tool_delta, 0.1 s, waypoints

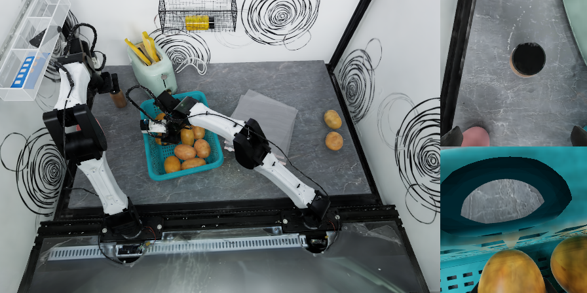R -215 869 528, -50 86 0, -9 -5 99, 47. L -431 733 655, -11 91 41, 97 0 26, 91. Camera 901, 1 87 49, 100 -1 0

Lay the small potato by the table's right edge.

R502502498499500500471 L499500500500501500500
